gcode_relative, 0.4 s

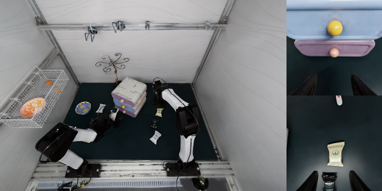R 421 -195 113, 26 -7 -96, -24 -97 1, 56. L 341 123 75, 77 -42 -48, -48 -88 0, 55. Camera -123 -55 892, 63 -1 -77, -1 -100 0

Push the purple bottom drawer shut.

T1 G91 G1 X0.1 Y-0.2 Z-0.2 A0.0 B0.0 C0.0 S56.3
T2 G91 G1 X-0.2 Y0.2 Z-0.5 A0.1 B0.0 C0.1 S56.0
